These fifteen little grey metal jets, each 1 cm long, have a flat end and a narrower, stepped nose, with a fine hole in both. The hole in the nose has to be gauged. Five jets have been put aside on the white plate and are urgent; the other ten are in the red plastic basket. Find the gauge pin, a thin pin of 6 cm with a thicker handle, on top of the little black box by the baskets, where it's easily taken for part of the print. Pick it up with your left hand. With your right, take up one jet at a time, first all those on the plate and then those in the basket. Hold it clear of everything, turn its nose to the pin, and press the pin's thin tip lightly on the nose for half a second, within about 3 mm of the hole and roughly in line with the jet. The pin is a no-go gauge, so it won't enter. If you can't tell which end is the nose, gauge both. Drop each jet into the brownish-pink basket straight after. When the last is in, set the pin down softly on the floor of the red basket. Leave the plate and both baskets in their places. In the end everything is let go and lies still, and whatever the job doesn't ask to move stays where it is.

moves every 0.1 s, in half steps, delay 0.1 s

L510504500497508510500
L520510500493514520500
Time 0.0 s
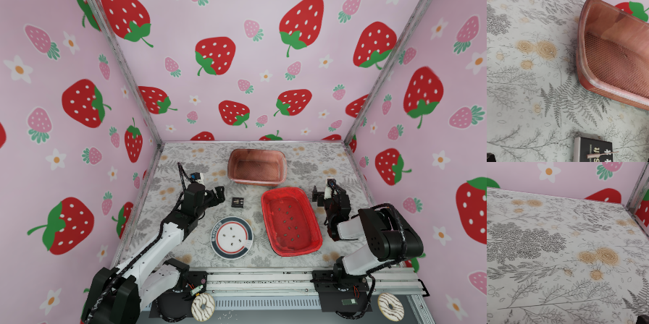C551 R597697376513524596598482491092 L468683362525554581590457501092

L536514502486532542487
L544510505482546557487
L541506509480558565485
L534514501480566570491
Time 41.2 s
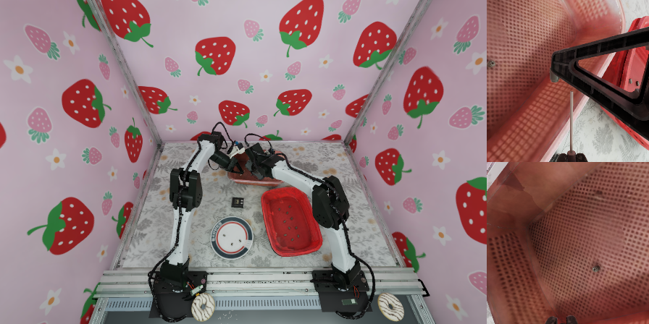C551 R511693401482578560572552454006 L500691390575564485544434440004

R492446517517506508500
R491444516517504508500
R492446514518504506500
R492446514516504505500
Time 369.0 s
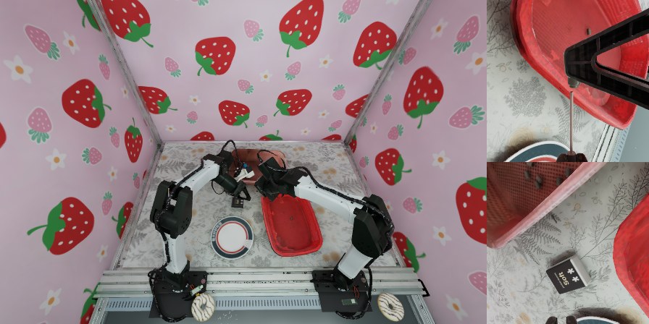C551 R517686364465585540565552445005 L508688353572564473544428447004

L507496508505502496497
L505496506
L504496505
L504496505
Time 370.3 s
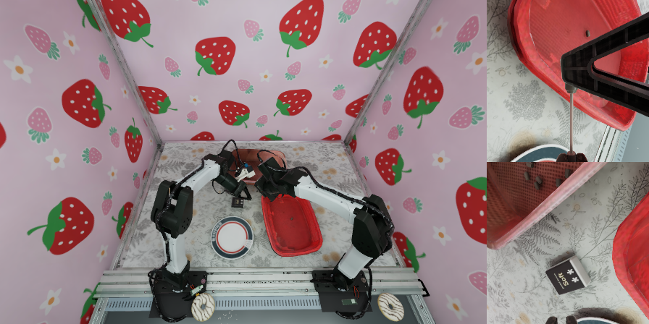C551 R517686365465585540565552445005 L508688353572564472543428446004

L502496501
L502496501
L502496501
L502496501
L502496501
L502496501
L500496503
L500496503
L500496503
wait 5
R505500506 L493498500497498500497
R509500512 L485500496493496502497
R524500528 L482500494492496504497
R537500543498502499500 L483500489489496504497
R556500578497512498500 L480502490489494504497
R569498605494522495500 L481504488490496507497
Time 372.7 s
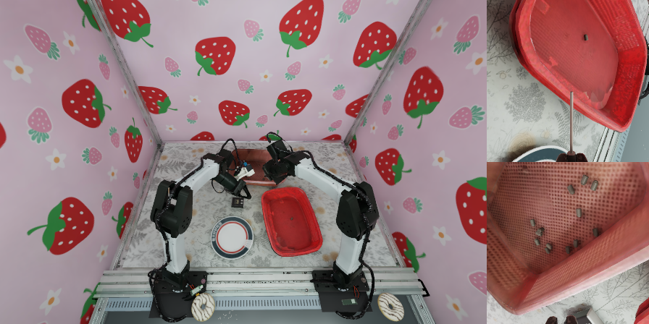C551 R527687387471587539557548434005 L508687354573563473542427446004

R529496567495522494500 L487508480490498507497
R527496551496518492500 L487508480491498508497
R527496528498514493517 L486508482490498510497
R524492518500512493517 L486508482488498509497
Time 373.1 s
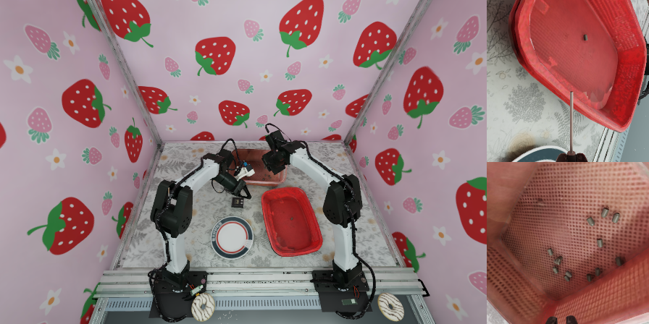C551 R528688397475589538553546428008 L508687354573562473542427446004

R523494513502510494510 L486508482491498508497
R522492514504510495500 L488508483492500507497
R521490516504510495500 L490508487495500506497
R521490516504510495500 L492506491496500505497
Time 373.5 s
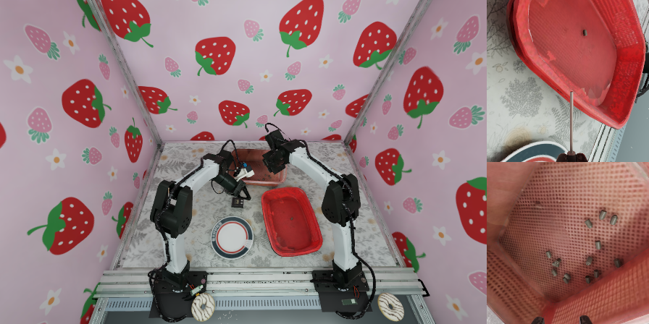C551 R529688397476590537552544427021 L507687352573562471544426449004

R518490516504508498500 L492506497
R513494512504506498500 L496504499
R506500505 L496504502
L498502503
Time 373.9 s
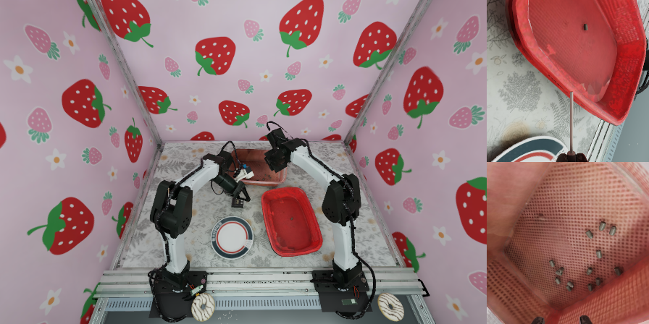C551 R531687399479589540550545426021 L507688351572563470545426450004

hold
R496500499
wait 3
R498498496
R500496493500496500500
R508488466500490497500
R516480439499486494500
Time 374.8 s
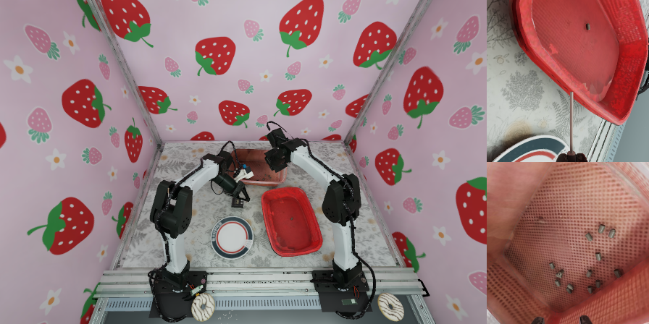C551 R532687399480590540550544426021 L506688352571564471545426450004

R530472395495478486500
R534452370496472482500
R540456352491468476500
R547474342483468469500
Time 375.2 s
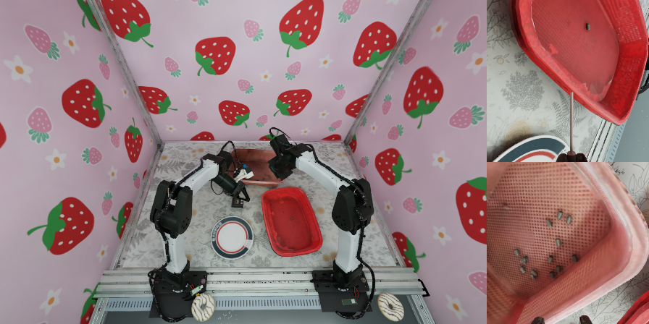C551 R536686385483592534559537428021 L506688352571564471545426450004

R559516339475468463500
R570546335470470460500
R574574340470470460500
R574584350472470461500
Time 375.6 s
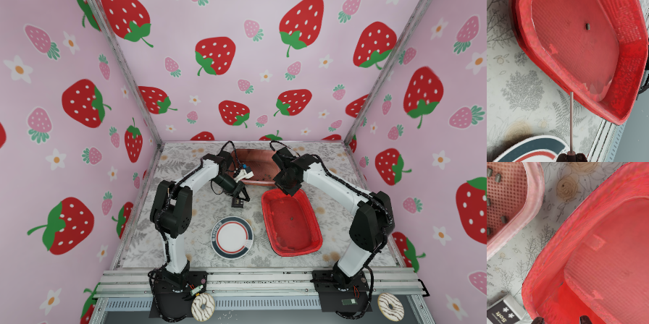C551 R543689362493597522573520435021 L506688352571564471545426450004

R562578382479472469500
R549568409485476476500
R531544446494482488500
R517528471499488494500
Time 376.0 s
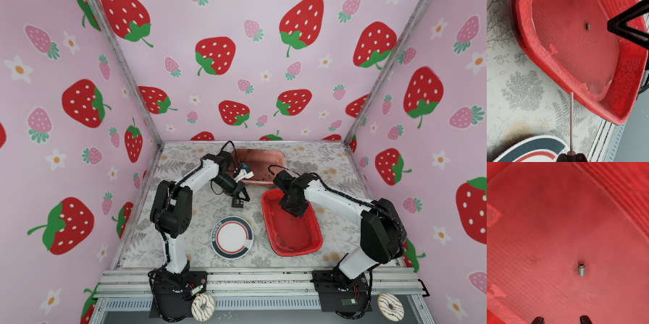C551 R552702343507599509582500443021 L506688352571564471545426450004

R508510486501492498500
R506502489501494498500
R508498486500494497500
R509498484498494496500
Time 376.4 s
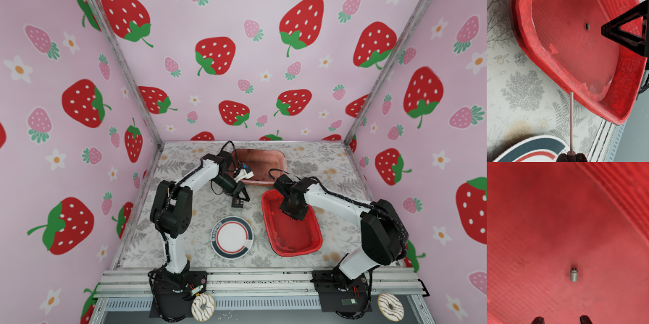C551 R552704343506599510583500444021 L506688352571564471545426450004

R511498483498494496500
R511498483498494496500
R512498484
R508498489
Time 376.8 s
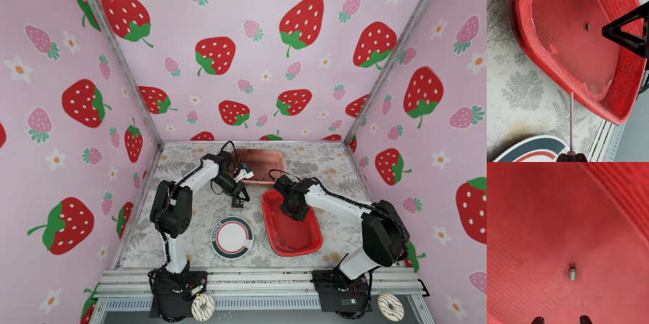C551 R553704342506599511584501446021 L506688352571564471545426450004

R507500490
R505502494
R504502495
R502502497
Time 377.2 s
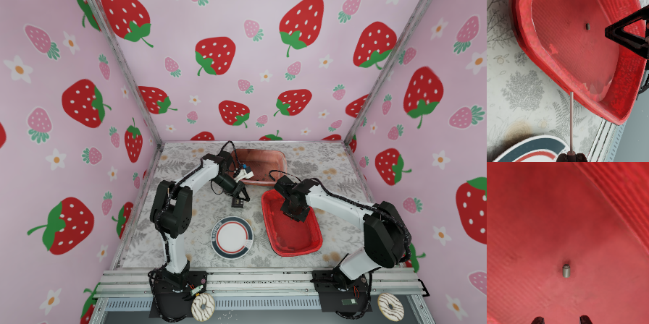C551 R553704341507599511585499447021 L506688352571564471545426450004

hold
hold
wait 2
R501518506502506501500
R503538512503510502500
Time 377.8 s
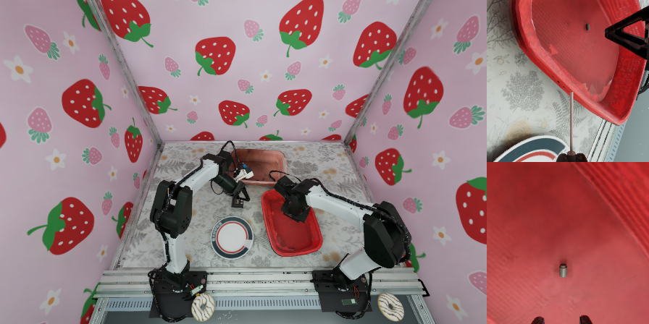C551 R554704340508599510585499447021 L506688352571564471545426450004

R504548515505510504500
R499550522506510505500
R495540524506508505500
R495532526505508504500
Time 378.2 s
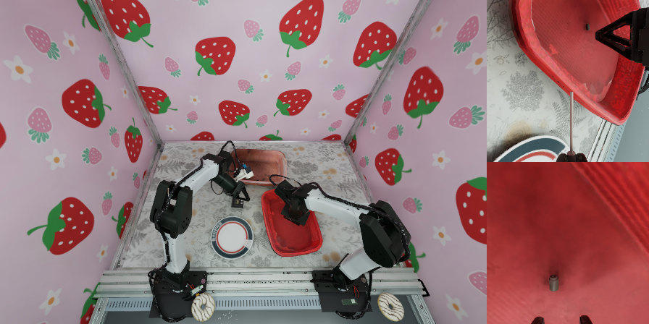C551 R555710339508599510584498446021 L506688352571564471545426450004

R496520522505508504500
R498514519503508502500
R499510514502508501500
R500510513502506501500
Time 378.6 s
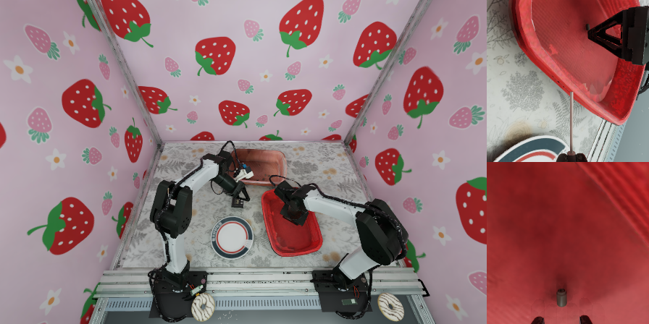C551 R554712341507599511584500446021 L506688352571564471545426450004

R502510511502506501500
R500510513502506501500
R501508508500506500500
R501506506
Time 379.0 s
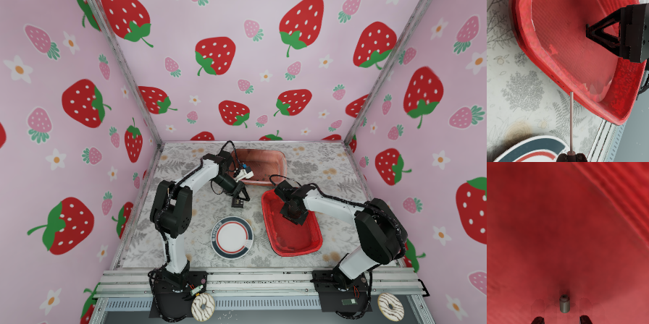C551 R554713342507599512583501445021 L506688352571564471545426450004

hold
hold
hold
R500502500
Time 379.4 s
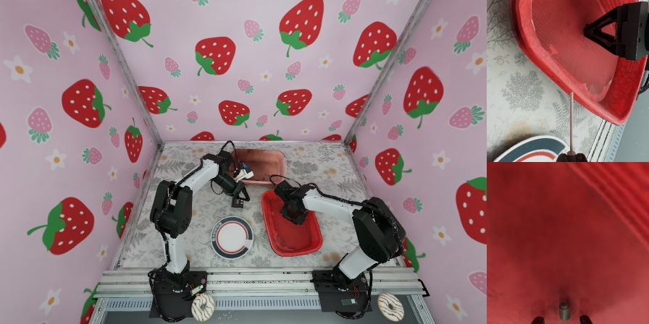C551 R554714342507599511582500443021 L506688352571564471545426450004

R500506500498500499500
R501506498
R502506497
R501502498
hold
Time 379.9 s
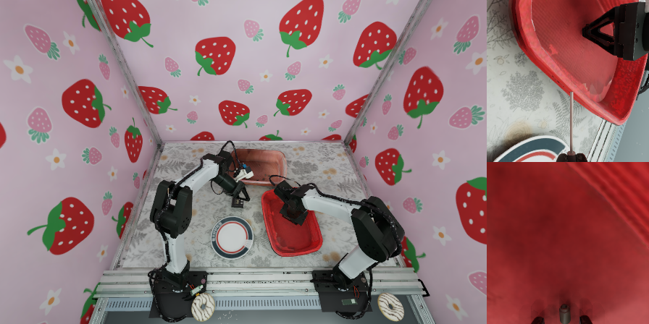C551 R554714342508599511582500443021 L506688352571564471545426450004

R501500498498500499484
R501500498498500499484
R501500498498500499493
hold
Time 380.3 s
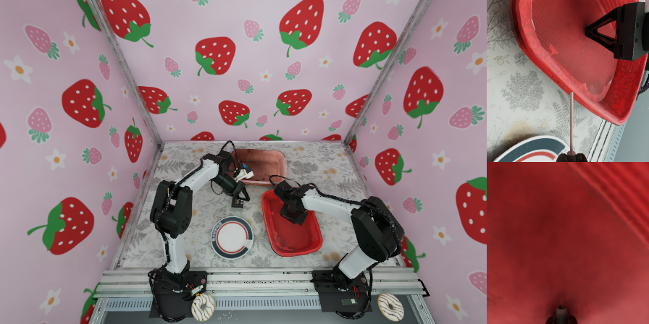C551 R554715342508599511582500443005 L506688352571564471545426450004

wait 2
R501480498499498502506
R500460500499494502500
R492412511502468504500
R480368523507442508500
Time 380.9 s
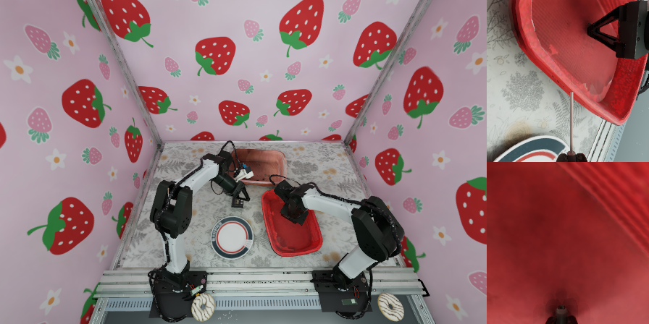C551 R555713342509599509583498444005 L506688352571564471545426450004

R470344540513406510500
R465346546514378508500
R462384547517358501500
R458418549522348497500
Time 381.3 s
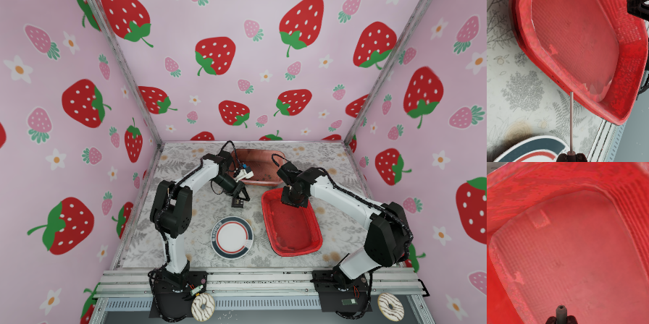C551 R550690352498598521598506481005 L506688352571564471545426450004

R451456551529344492500
R444478560536342492500
R434488573547342491500
R427486586556342492500
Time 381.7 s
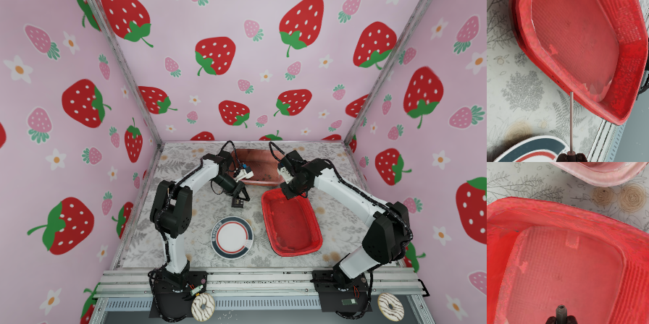C551 R546685359488596524587499549005 L506688352571564471545426450004

R425484586564344491500
R424486583568346486500
R417486563570346480500
R412490543571344473500
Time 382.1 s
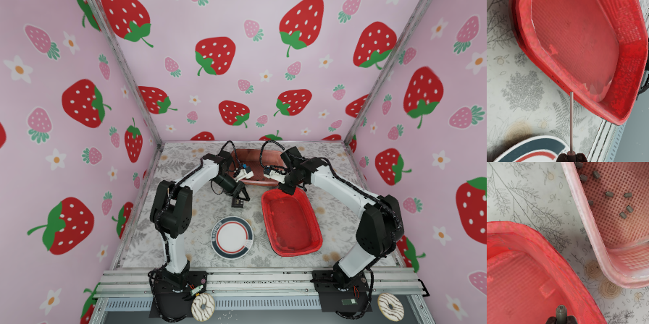C551 R540687369475592531533478592005 L506688352571564471545426450004

R397488507567344471500
R384488477563344470500
R384484454549372479500
R398484450537400488500
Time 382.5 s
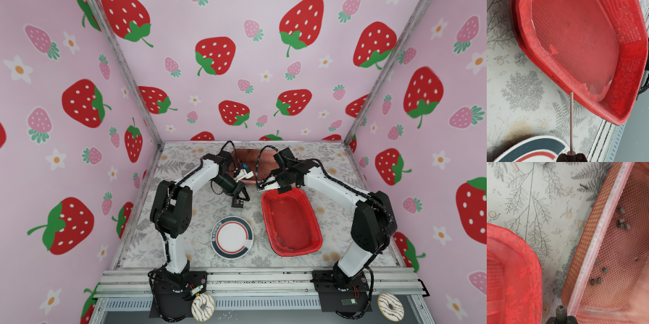C551 R529688370466588533463455581005 L506688352571564471545426450004

R424484465524436498500
R441484475515458504500
R458486486510474507500
R466486492507482510500
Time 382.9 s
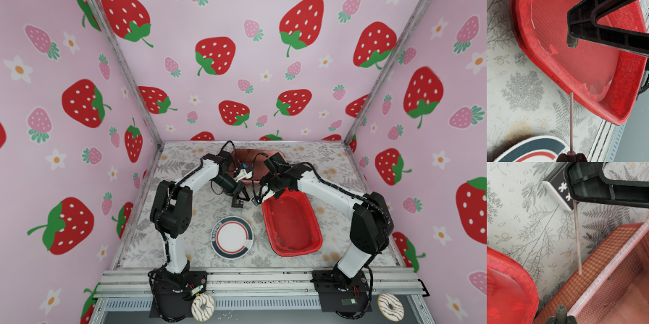C551 R521688364462588530437452561005 L506688352571564471545426450004

R469484494504486511500
R471486495504488511500
R471486495504490511500
R471486495504490511500
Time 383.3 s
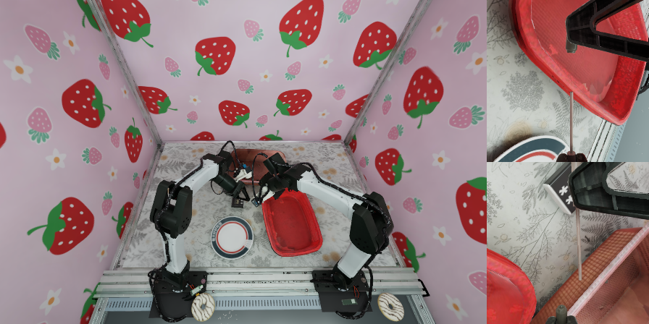C551 R520688364461587530436451559005 L506688352571564471545426450004

R474488495503492510500
R482490497502494507500
R491494498
R497496500
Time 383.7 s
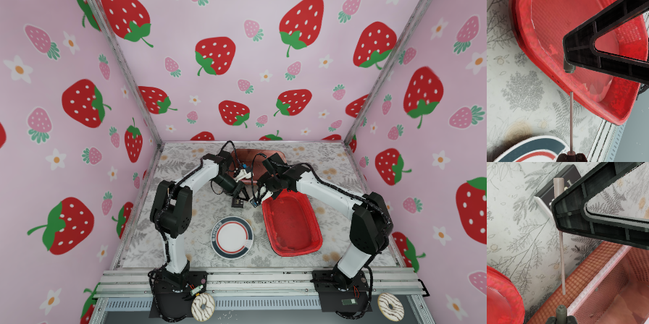C551 R517687363457585530435448556006 L506688352571564471545426450004

hold
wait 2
L503502502503500500497
L506502505506502499497
L508502506507502500497
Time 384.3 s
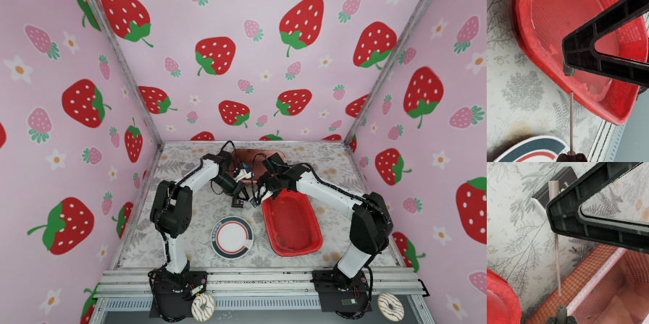C551 R516687363456585530435447555006 L507688352571564471545426449004

L508502506507502500497
L506502505507502500497
L505502506507500500497
L505502504
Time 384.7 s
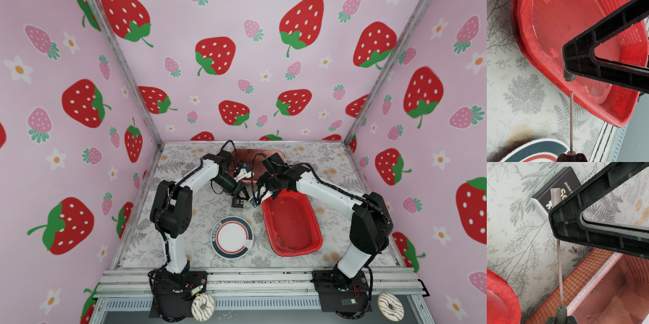C551 R516687363456585530435447555006 L507688353572564472544427448004

L503502502
hold
hold
L500502497
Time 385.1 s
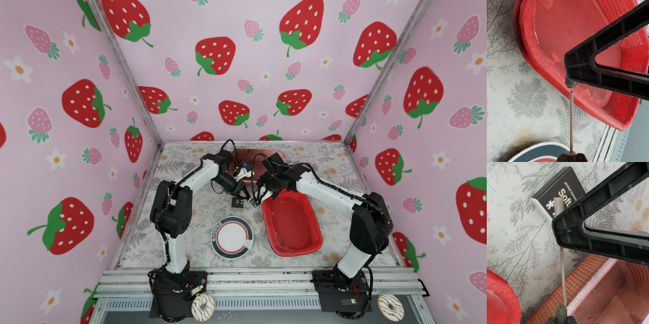C551 R516687363456585530435447555006 L507688354572564473544428447004

L501502496
L499502494
L499500494
L498498496
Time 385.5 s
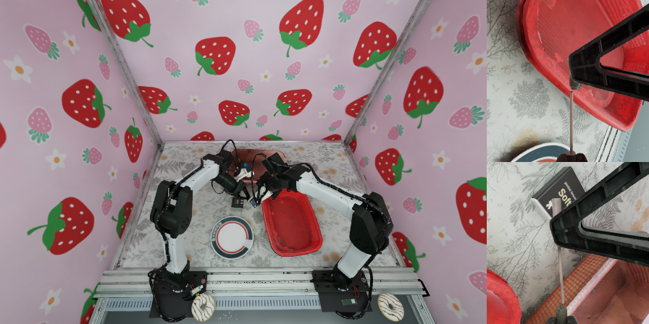C551 R516687363456585530435447555006 L507688354572565474545428447004

L500496497
L500496497
hold
hold
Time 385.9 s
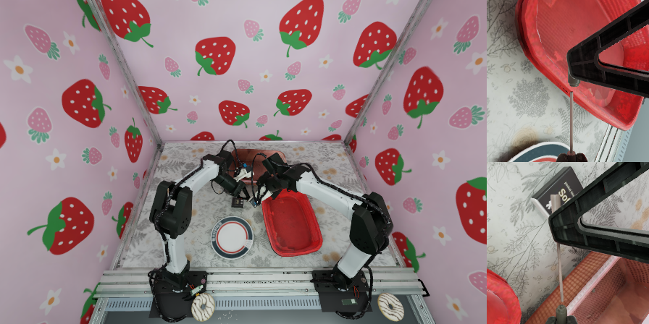C551 R516687363456585530435447555005 L507688353572565474545428447004

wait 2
L503500502
L506500505503502500497
L508500506504502498497
L510500510507502498497
L507500510507502498497
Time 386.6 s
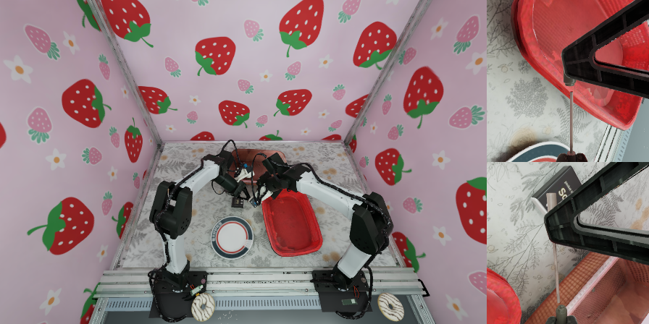C551 R516687363456585530435447555005 L508688353572565473545428446004

L504500511
L501502508
L501502508
L502500507
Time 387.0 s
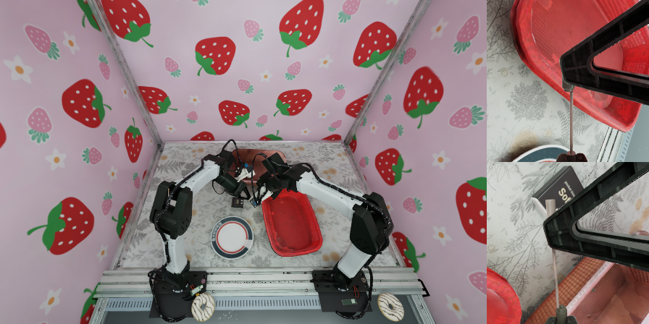C551 R516686363456585530435447555005 L508688353572565474544429445004

L501502506
L501502506
L501502506
L501500506
L501500506
L501500506
L502500504
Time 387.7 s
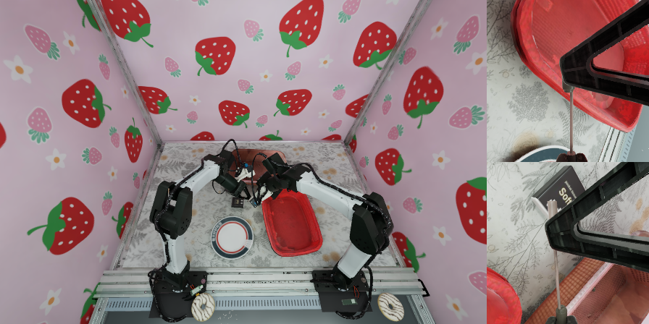C551 R516687363456585530435447555005 L508688353572565474544430444004

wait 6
R503502502 L495502496494498501497
R507500508 L489500492489496502497
R525500527 L487500488486496502497
R539500545 L488500483485498504497
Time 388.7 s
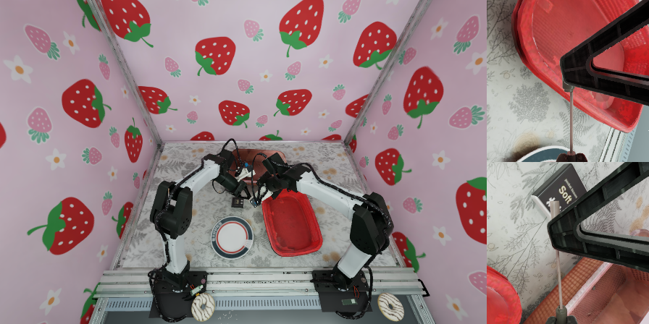C551 R517686364457585530435447555005 L508688354572565474544430444004

R561500582505504496500 L486500485486496502497
R572500610510508493500 L488500486486496502497
R565502632516510489500 L490500487487496500497
R558506639518512486500 L491500486487498500497
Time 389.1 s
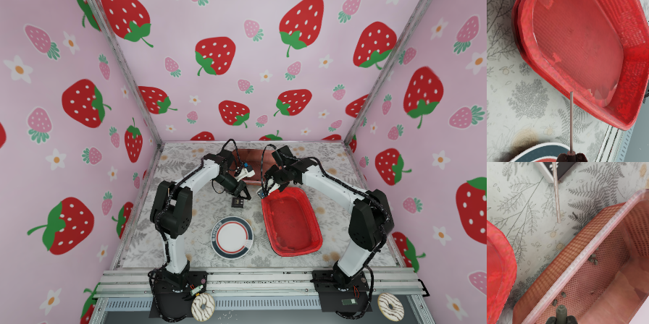C551 R526686375459585534438447557005 L508688353571565474544429445004

R544508627515510486500 L492500487487498500497
R538506615515510486500 L491500488489498502497
R531506589511506488500 L494500491490498500497
R525506569507504490500 L498498493494498498497
